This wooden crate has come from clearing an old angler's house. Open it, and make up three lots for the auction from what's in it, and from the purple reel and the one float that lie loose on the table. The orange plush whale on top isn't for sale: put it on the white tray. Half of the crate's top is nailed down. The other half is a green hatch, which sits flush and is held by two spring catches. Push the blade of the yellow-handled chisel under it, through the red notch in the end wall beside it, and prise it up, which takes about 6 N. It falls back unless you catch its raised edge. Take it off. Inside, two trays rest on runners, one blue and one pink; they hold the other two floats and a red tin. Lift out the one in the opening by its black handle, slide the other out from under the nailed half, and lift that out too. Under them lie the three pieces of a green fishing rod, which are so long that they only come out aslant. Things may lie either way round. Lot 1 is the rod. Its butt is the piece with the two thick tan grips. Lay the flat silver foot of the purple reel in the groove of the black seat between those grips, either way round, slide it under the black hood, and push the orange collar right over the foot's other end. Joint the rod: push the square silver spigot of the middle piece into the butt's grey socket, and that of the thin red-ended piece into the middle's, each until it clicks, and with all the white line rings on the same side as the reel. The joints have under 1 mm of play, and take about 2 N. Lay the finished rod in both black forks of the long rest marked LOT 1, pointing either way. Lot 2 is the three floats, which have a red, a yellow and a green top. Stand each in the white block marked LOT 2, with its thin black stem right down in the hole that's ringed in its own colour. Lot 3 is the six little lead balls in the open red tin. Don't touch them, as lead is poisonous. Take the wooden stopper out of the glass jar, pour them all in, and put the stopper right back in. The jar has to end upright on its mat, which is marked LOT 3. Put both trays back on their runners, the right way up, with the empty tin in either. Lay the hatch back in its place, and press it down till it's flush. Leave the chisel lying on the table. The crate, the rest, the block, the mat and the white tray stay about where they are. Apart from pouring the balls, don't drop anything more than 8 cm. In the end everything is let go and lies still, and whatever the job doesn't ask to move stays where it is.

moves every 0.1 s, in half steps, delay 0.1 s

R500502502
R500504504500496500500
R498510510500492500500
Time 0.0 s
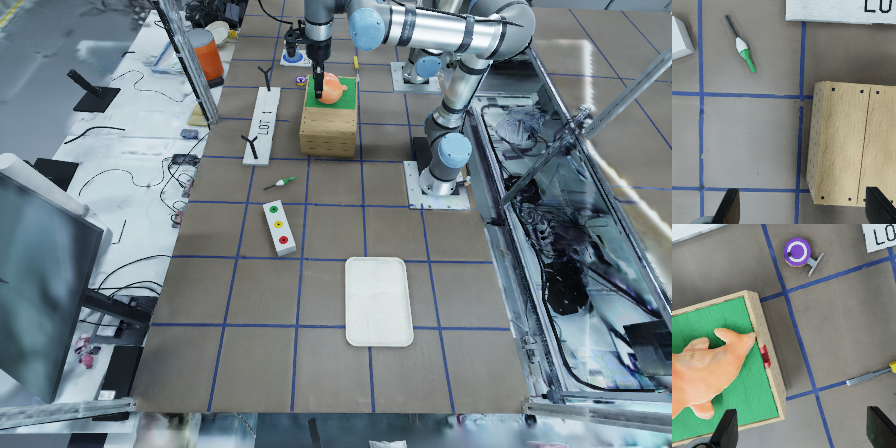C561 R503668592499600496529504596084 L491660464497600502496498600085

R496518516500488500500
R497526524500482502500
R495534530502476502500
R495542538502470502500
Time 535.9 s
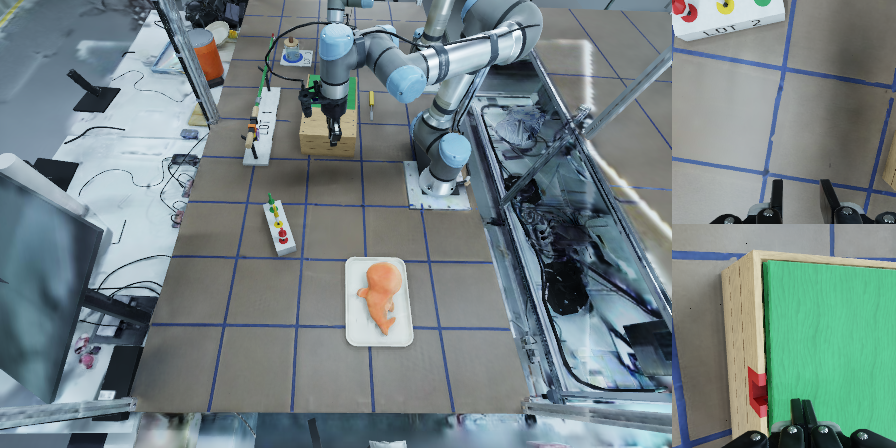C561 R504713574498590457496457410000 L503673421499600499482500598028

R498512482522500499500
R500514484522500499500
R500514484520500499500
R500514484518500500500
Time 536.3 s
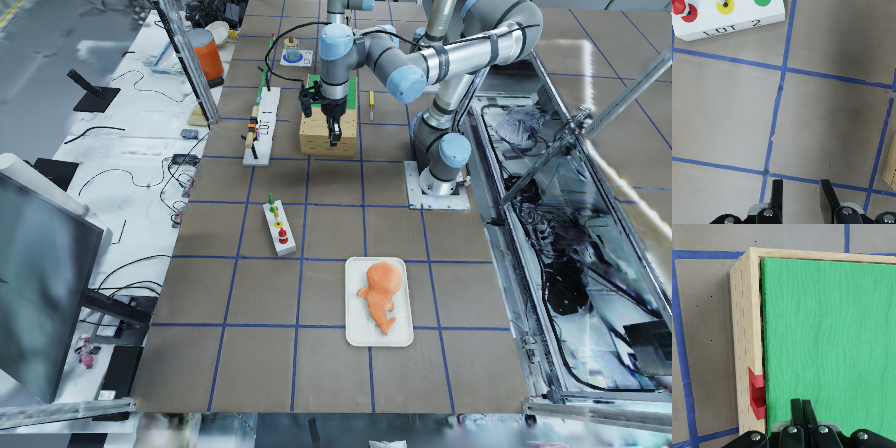C561 R504715573498594467496467406000 L503673421499600499482500598028

R500512486516500500500
R500512488514500500500
R500512490512500500500
R500512490510500500500
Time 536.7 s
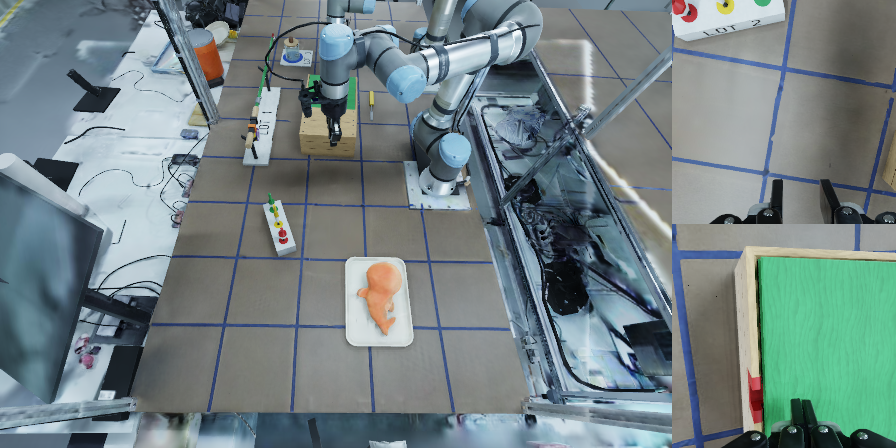C561 R504716571498596474496474404000 L503673421499600499482500598028

R500510490508500500500
R500508492506500500500
R498508494
R498508496
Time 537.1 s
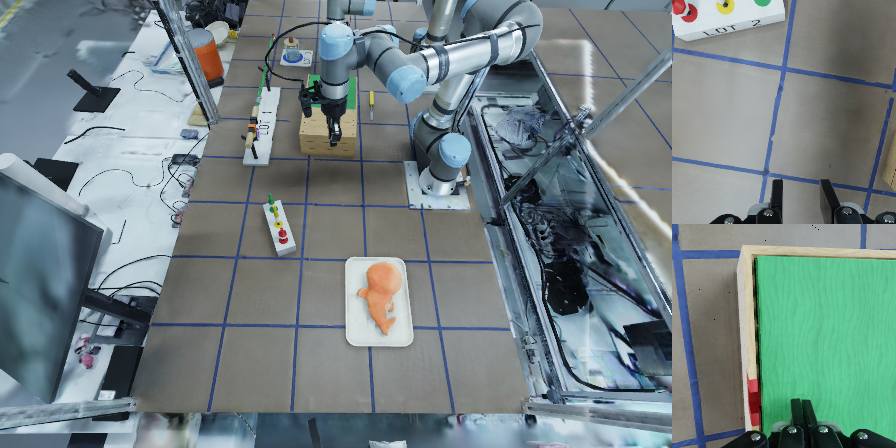C561 R504717570498597477496477403000 L503673421499600499482500598028

R500508496
R500510496
R500510496502500498500
R502512498
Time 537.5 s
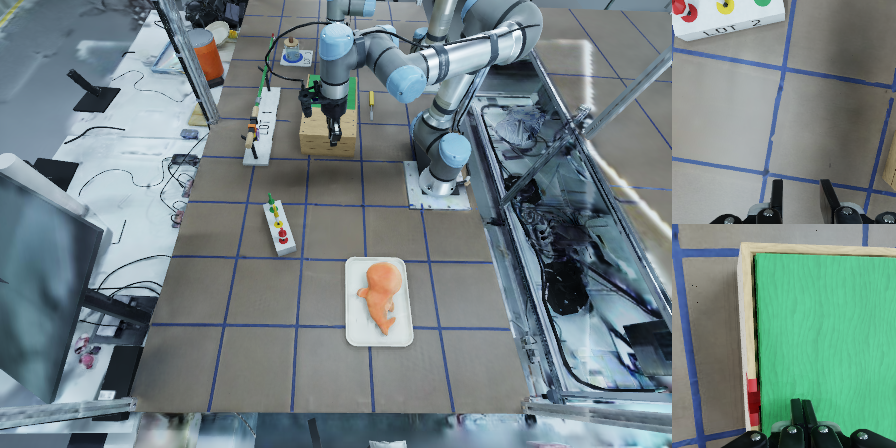C561 R503718570498597478496478403000 L503673421499600499482500598028

R502512498
R502510498
R500510498
R500510496
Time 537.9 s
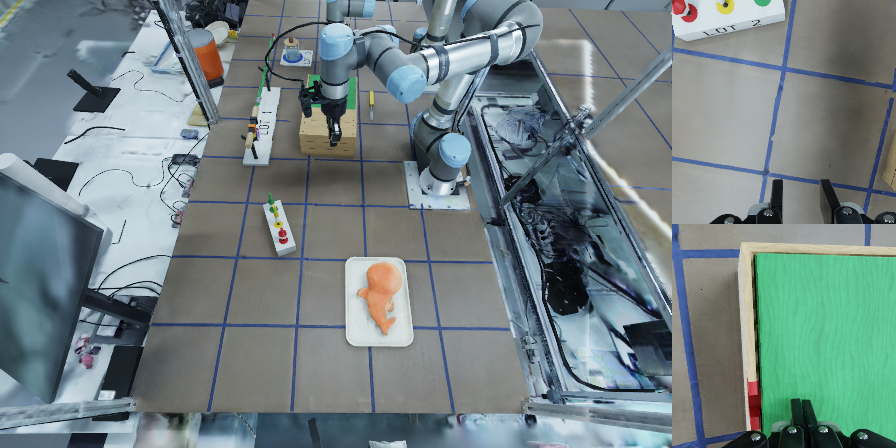C561 R503719570499598479495478402000 L503673421499600499482500598028

R500510496
R502508496
R502506498
R502506498
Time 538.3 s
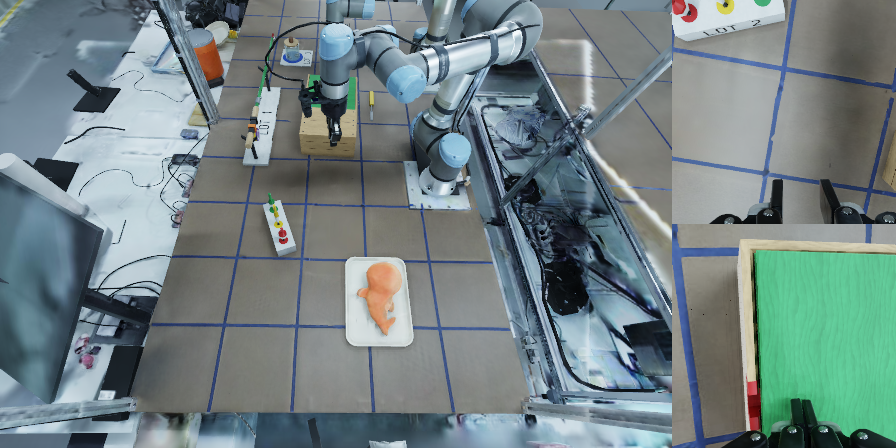C561 R503719570499598479495479402000 L503673421499600499482500598028

R502504498
R502504498
R502504498
hold
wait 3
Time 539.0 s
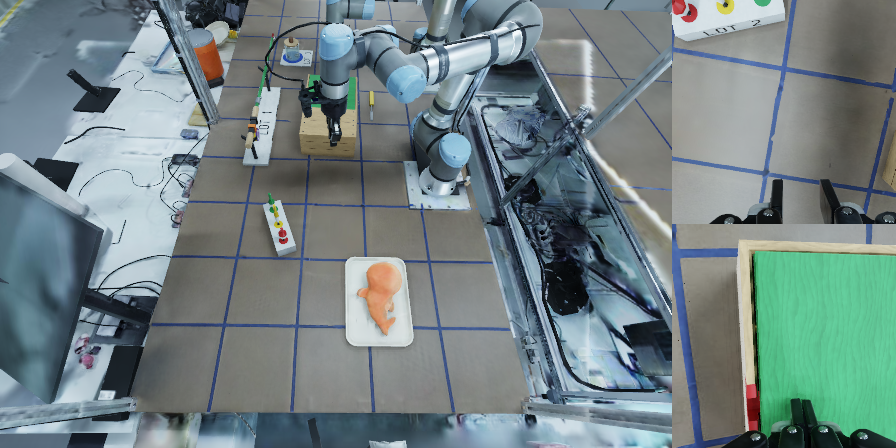C561 R503720570499598479495479402000 L503673421499600499482500598028

R500500500
R500502500
R500504500
R500506500
R500506500
R500508500
R500508500
R500508500
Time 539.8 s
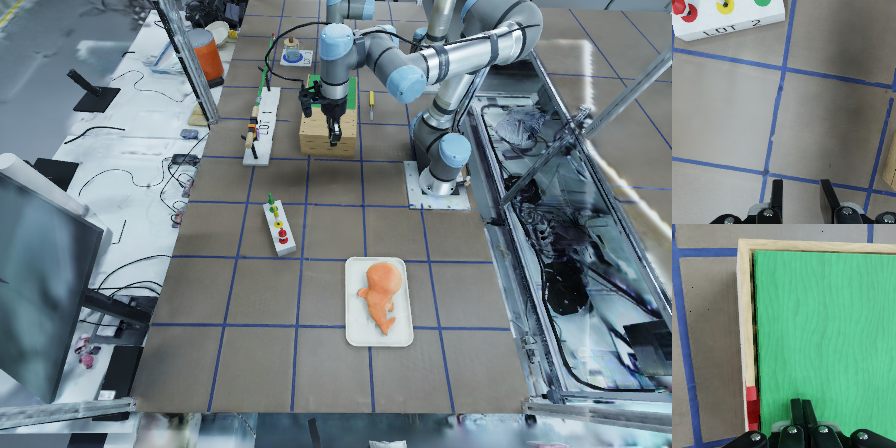C561 R503721570499598479496479402000 L503673421499600499482500598028

R500508500
R500506500
R500504500
R500504500
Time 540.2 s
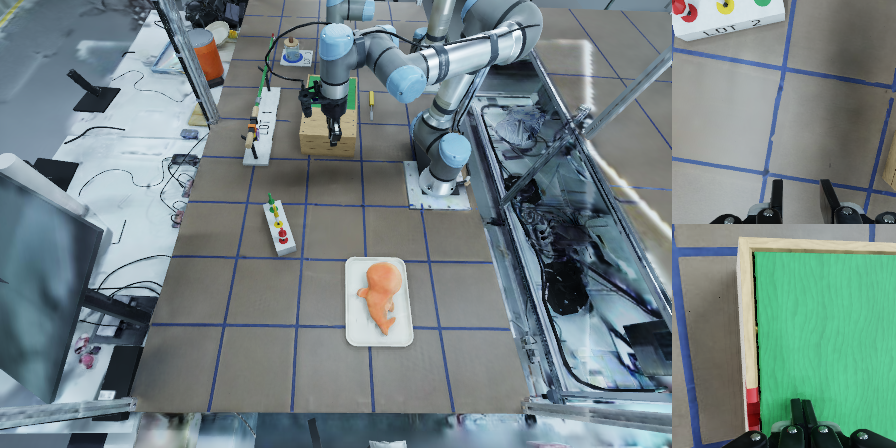C561 R504722570499598479495479402000 L503673421499600499482500598028

hold
R500504500
hold
R500504500
hold
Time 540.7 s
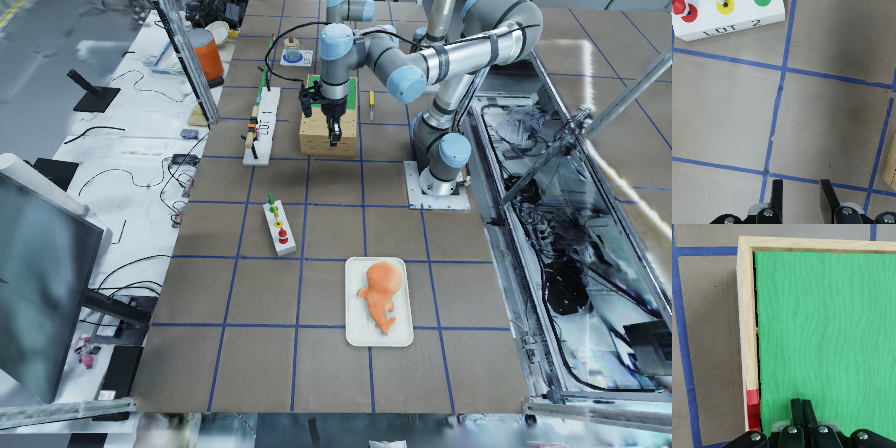C561 R503723570499598479496479402000 L503673421499600499482500598028

R500504500
R500500500
hold
R502498500
R502496500
R502494500
R502494500
R502460506502500500500
R500424510506500500500
R501386524512500502540
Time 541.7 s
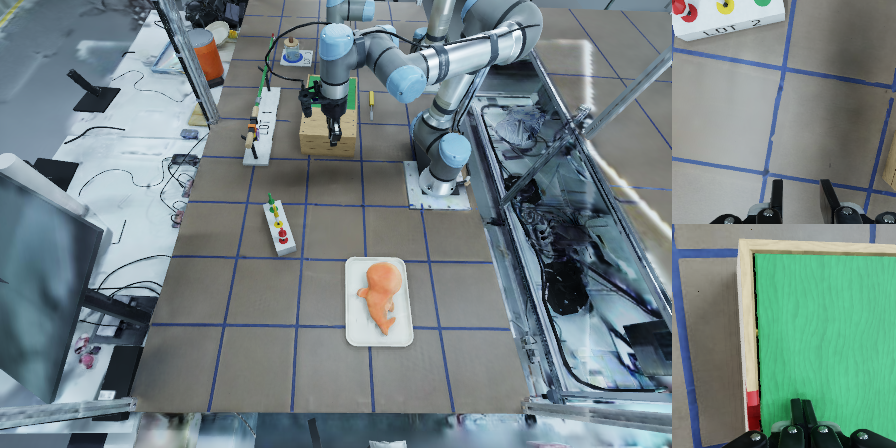C561 R504721570500598479495479402000 L503673421499600499482500598028

R501358536516500502540
R501346556522500501540
R504342574528500499540
R504350582530500499529
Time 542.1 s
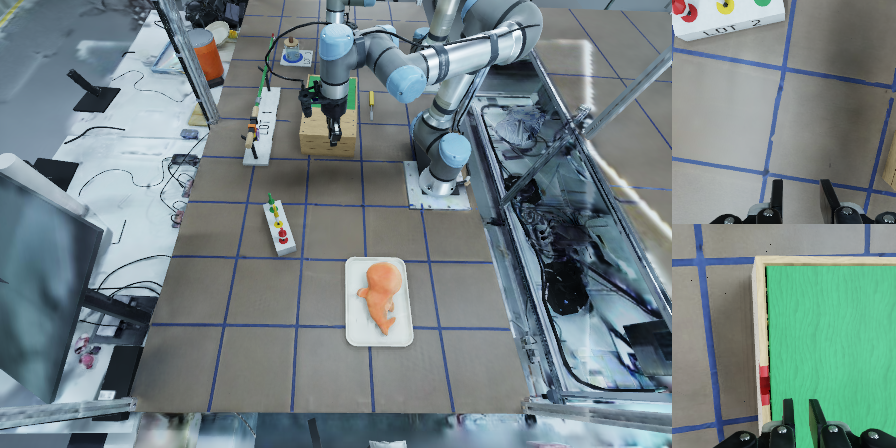C561 R504707574499599485495485401017 L503673421499600499482500598028

R504358588532500499515
R504394568524500499500
R503426548516500500500
R503456528510500500500
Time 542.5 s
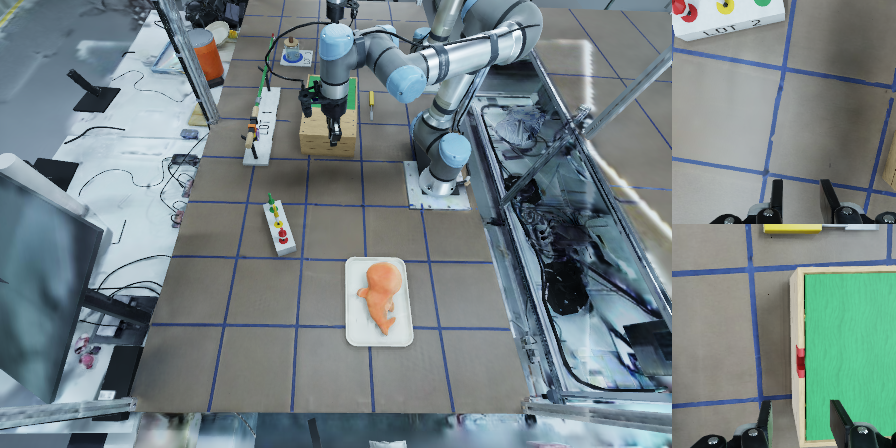C561 R504691583500600497496497400040 L503673421499600499482500598028

R500476514
R500486508
R500492504
R500494502
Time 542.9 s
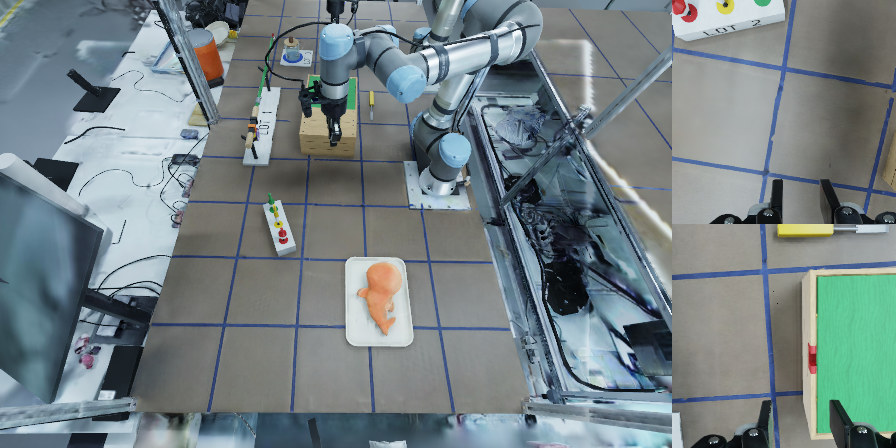C561 R504687585500600500496500400040 L503673421499600499482500598028

hold
hold
hold
hold
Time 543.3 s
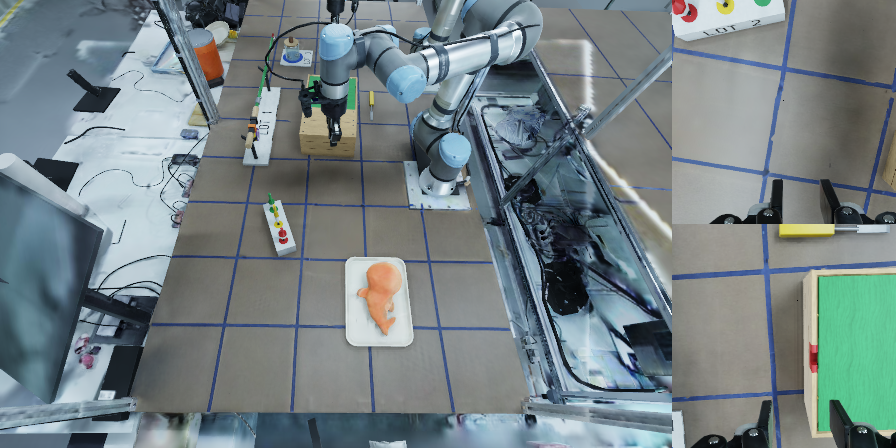C561 R505686586500600501496501400040 L503673421499600499482500598028

hold
hold
hold
hold
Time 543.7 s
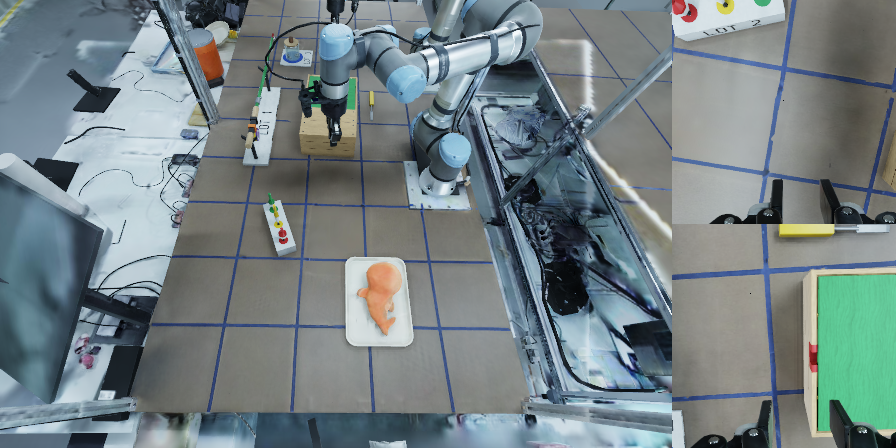C561 R504686586500600501496501400040 L503673421499600499482500598028

hold
hold
hold
hold
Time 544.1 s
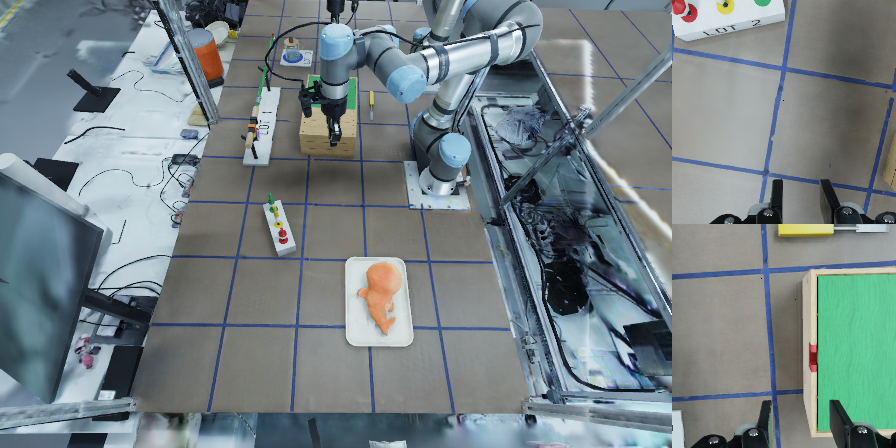C561 R504686586500600500496500400040 L503673421499600499482500598028

hold
hold
hold
hold
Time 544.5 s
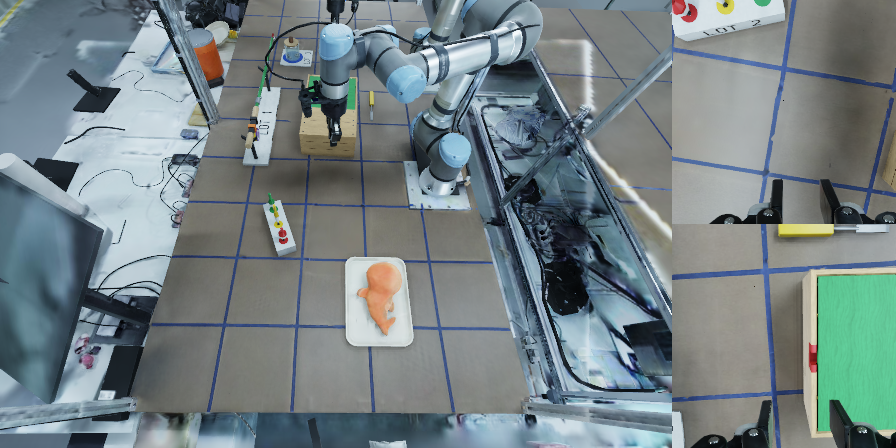C561 R504687586500600500496500400040 L503673421499600499482500598028

done
